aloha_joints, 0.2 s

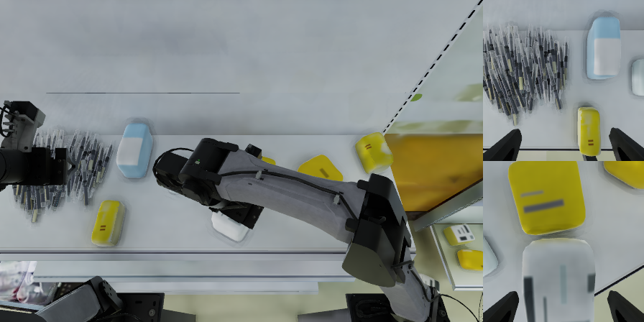R joints 65 127 117 -85 20 97, 220 39 108, 26 -22 -94, -51 -86 6, 91. L joints 31 70 68 -63 15 27, 258 419 200, 47 0 -88, 0 -100 0, 89. Camera -17 31 715, 49 0 -87, 0 -100 0
[0.532, 1.216, 1.187, -1.096, 0.262, 0.477, 0.97, 1.138, 2.221, 2.046, -1.480, 0.351, 1.686, 0.99]

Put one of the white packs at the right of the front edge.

[0.532, 1.216, 1.187, -1.096, 0.262, 0.477, 0.98, 1.139, 2.188, 1.976, -1.377, 0.354, 1.659, 1.00]
